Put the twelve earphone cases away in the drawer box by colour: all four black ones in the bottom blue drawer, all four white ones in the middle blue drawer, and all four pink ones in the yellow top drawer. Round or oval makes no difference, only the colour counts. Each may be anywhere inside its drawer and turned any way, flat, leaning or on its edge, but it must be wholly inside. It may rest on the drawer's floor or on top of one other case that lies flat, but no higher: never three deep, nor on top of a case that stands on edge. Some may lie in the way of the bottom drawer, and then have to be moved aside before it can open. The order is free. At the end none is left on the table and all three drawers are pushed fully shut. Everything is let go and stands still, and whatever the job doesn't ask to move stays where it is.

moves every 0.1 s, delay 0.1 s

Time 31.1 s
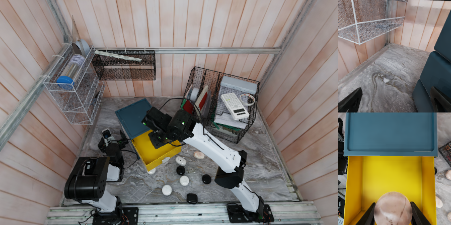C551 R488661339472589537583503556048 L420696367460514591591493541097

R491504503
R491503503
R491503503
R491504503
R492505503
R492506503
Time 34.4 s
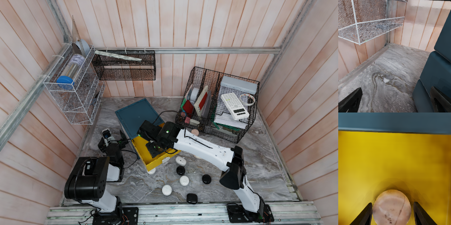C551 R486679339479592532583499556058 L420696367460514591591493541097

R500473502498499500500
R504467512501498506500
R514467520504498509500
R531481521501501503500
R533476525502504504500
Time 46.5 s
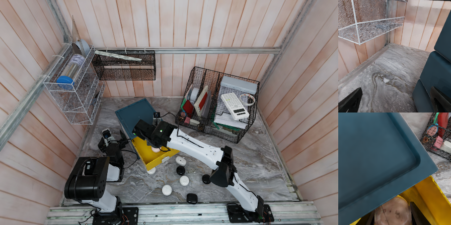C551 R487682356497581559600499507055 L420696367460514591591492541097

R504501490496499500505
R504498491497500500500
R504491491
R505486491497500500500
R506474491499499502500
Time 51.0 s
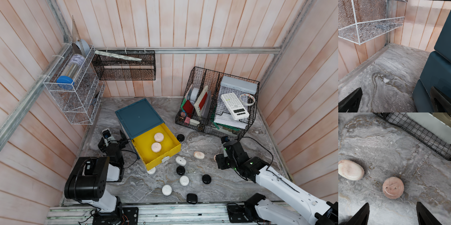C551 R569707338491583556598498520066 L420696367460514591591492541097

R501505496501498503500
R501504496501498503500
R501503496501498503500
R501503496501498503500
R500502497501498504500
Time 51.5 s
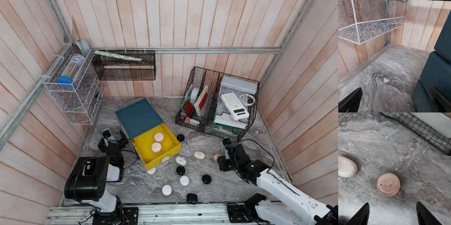C551 R572709337492583556598497519066 L420696367460514591591492541097

R498501497500498504500
R496499498501498504500
R495498498501497503500
R495498498501497503500
R495498498501497503500
R495498498501497503500
R495498498501497503500
R495499498500497503500
R495499498500498503500
R495498498501498503500
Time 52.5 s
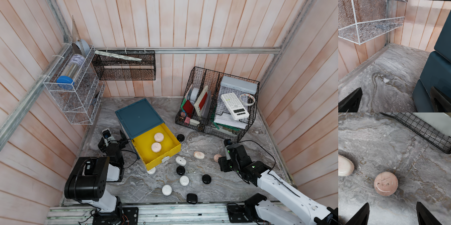C551 R572710337492583556598497519066 L420696367460514591591492541097

R495498498501498503500
R496498498501498503500
R496499498500498503500
R491499505503497505500
R485500511505497508500
R481509518506497508500
R479517521505497507500
R483520519503497505500
R486518516502497505500
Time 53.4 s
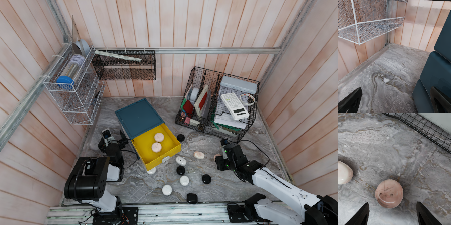C551 R569718342490582556598499519066 L420696367460514591591492541097

R489512513502497505500
R492510509501497504500
R494506505501497503500
R495504502500497503500
R495502499500497503495
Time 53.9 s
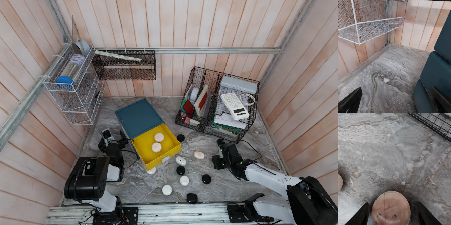C551 R568722345489582556598499520066 L420696367460514591591492541097

R496502498499498503495
R496501497499498503492
R496501497499498503492
R497502496499498502492
R497503495498498502492
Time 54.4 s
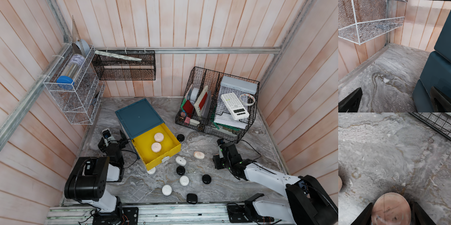C551 R568722345489583555598499520052 L420696367460514591591492541097

R499496494497499502492
R500489493496499501492
R496479487495500500492
R491469484495500499495
R479456480497493500495
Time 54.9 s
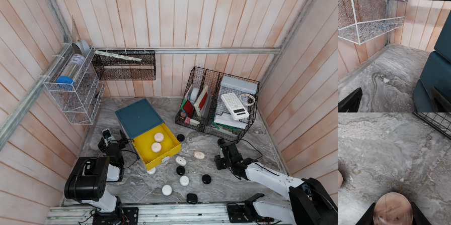C551 R568718343490584553598499520048 L420696367460514591591492541097

R470451475498487500506
R468449472498481500500
R468450471497478500500
R470452471497476499500
R467452470497473500500
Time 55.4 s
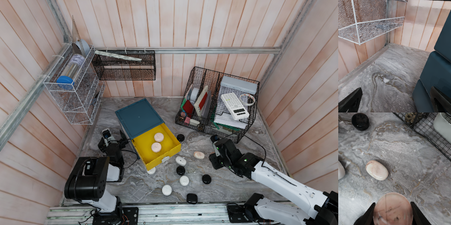C551 R554698337478583551591498541048 L420696367460514591591492541097

R465452469497471500500
R464452469498470501500
R461453471498470501500
R459456472497469501500
R455458474498469501500
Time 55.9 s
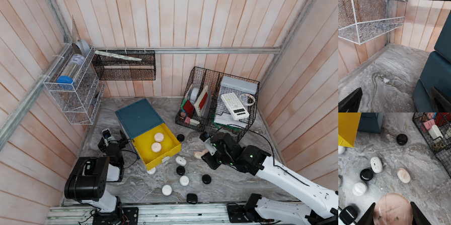C551 R536676329460582541570498572048 L420696367460514591591492541097

R453458475498469502500
R449460478499469502500
R447462482499468503500
R449470487499471503500
R453478489499473503500
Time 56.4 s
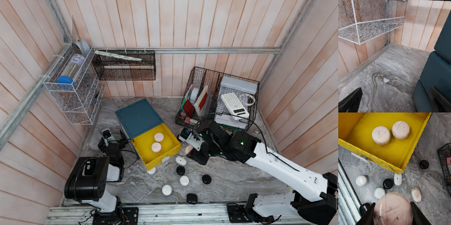C551 R517663327449581528545497589048 L420696367460514591591492541097

R458483489498475503500
R458486491498475504500
R457486492499475505500
R458487493499475505500
R457489493499475505500
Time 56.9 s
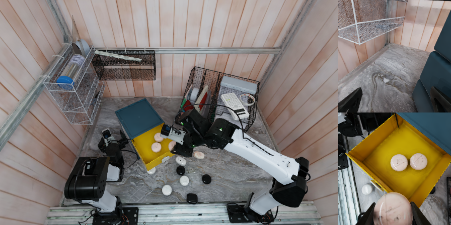C551 R500660330443581515522497598048 L420696367460514591591492541097

R456491492498475505500
R458493491498475505500
R459496494497480504500
R463497495497484504500
R467497494497488503500
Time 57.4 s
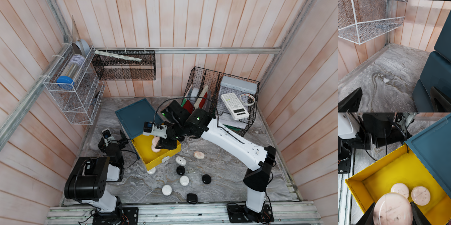C551 R481661336438579504501495600048 L420696367460514591591492541097

R478497490497490502500
R482496489497492502500
R485495489497493502500
R485495491497494503500
R487497491497495503500
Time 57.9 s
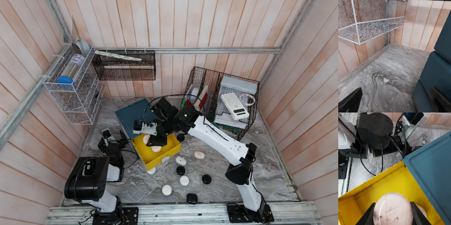C551 R474662339438578503498494600048 L420696367460514591591492541097

R489498489496495502500
R490496489496495502500
R490495490497495503500
R492496489497495502500
R492497490497496502500
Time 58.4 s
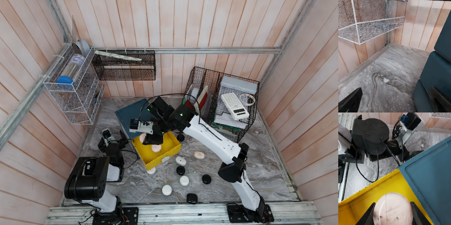C551 R471662340437578504497493600048 L420696367460514591591492541097

R491497490497496502500
R494498488497496501500
R496497487496496501500
R498496487496496501500
R498495487497496502500
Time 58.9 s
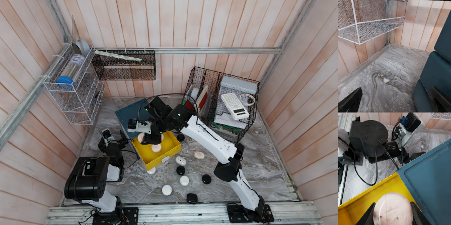C551 R470662341437578504497493600048 L420696367460514591591492541097

R498496487497496502500
R498497488497496502500
R498490488498496503500
R497487488498496504500
R497486488498496504500
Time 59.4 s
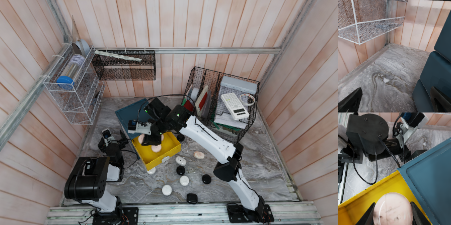C551 R470664340438579503497494600048 L420696367460514591591492541097

R498489488498496504500
R498493488497496503500
R498495488497496502500
R498487488498496504500
R498487488498496504500
